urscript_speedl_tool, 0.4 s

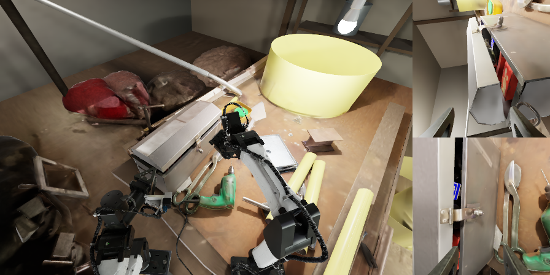R 51 571 480, -30 76 57, 69 59 -43, 50. L -192 584 340, 33 15 93, -15 98 -10, 64. Camera 846, 1 74 68, 100 -1 0

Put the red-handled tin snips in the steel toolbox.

halt
